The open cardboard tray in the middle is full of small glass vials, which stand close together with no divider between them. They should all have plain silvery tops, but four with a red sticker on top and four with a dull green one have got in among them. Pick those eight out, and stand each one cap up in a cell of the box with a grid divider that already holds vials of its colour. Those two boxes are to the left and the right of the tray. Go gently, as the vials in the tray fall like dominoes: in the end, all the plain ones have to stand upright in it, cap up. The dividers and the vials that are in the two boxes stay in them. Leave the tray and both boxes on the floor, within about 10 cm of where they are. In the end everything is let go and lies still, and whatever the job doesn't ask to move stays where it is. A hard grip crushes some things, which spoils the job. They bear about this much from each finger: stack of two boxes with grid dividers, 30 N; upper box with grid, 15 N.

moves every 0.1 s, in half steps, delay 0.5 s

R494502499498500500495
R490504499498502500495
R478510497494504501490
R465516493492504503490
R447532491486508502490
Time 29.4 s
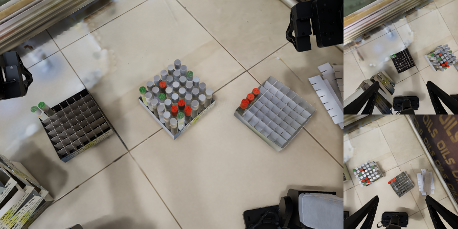C566 R559599328492588546598499519095 L420601312493588547599500515095

R437546488481512504490
R433556487479516503490
R437558490482520502490
R444552493484520502490
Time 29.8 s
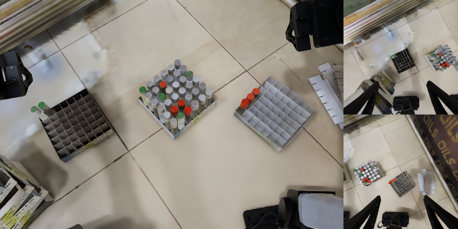C566 R556599327492589545598499520082 L420601312493588547599500515095

R444552497488520502490
R444554499488520502490
R438558498488520502490
R457540502492516501490
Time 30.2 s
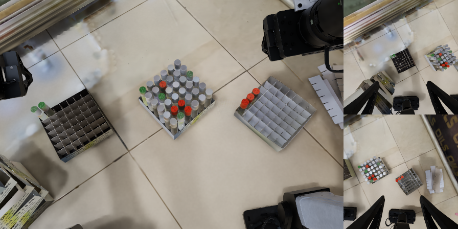C566 R544607324491593536598502519068 L420601312493588547599500515095

R457542502492516501490
R453546502492516501490
R442560496490516501490
R456548498492514501490
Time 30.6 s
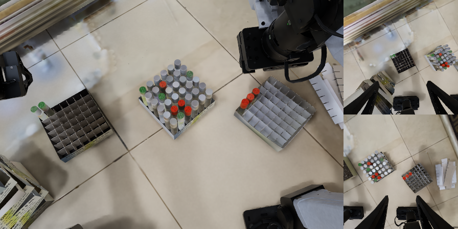C566 R534616322493596527599504514053 L420601312493588547599500515095

R456548500492514501492
R452548500492514503495
R440562496488512502500
R454552496490512501500
